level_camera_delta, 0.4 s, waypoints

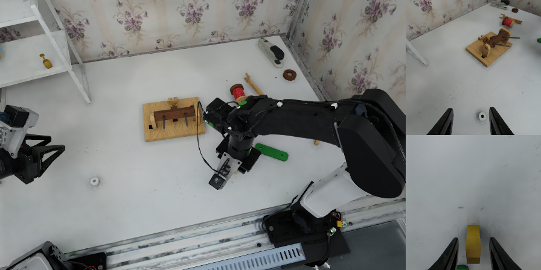R 94 675 325, 0 100 0, -81 -1 59, 38. L -338 506 296, 46 53 71, 84 0 -55, 43. Camera 712, 0 84 54, 100 0 0

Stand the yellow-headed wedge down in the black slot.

R500500500500500500462 L500500500500500500499
